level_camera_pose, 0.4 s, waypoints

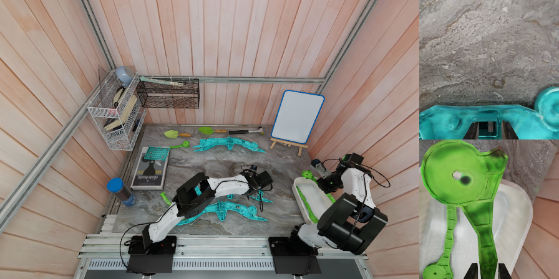R 545 753 357, 11 96 26, 91 -20 36, 15. L 206 848 390, 15 89 43, 94 2 -35, 20. Camera 886, 1 76 65, 100 -1 0
R636688339511596526591480536015 L552712348515589543594502465020

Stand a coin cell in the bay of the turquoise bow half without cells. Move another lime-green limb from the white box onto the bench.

R627687354501597525572482567000 L551705348515589543594501465021
